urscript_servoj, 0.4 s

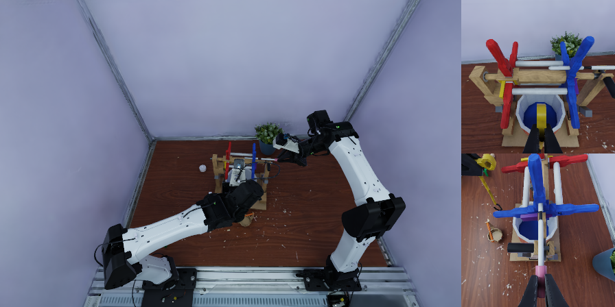R joints 10 105 116 -80 -41 -67, 361 -124 296, 13 69 -71, 99 -10 9, 11. L joints -63 81 71 -30 -50 -32, 282 37 288, 91 -9 -41, -10 -99 0, 8. Camera -104 50 895, 64 3 -77, 1 -100 -3
servoj([0.1831, 1.8402, 2.0267, -1.3957, -0.7167, -1.1750]) # right
rq_move(226) # right
servoj([-1.0976, 1.4196, 1.2443, -0.5258, -0.8653, -0.5646]) # left
rq_move(234) # left

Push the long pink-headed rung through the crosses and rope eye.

rq_move(255) # right
servoj([-1.0125, 1.4724, 1.2465, -0.3885, -0.7962, -0.4690]) # left
rq_move(255) # left
